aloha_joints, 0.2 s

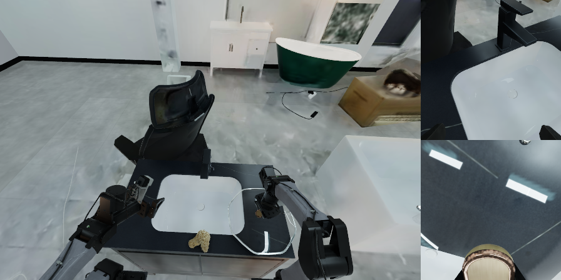R joints 7 92 64 -62 0 74, 269 -270 72, -1 1 -100, -92 -39 1, 34. L joints -16 45 37 -24 13 7, 268 200 200, 74 -43 -51, -50 -87 0, 91. Camera -72 -36 876, 70 2 -71, 4 -100 1
[-0.281, 0.777, 0.646, -0.411, 0.223, 0.121, 0.99, 0.128, 1.604, 1.123, -1.088, 0.005, 1.299, 0.37]

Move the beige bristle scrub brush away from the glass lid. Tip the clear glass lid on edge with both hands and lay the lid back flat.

[-0.281, 0.777, 0.646, -0.411, 0.223, 0.121, 1.00, 0.133, 1.629, 1.086, -1.017, 0.014, 1.305, 0.00]
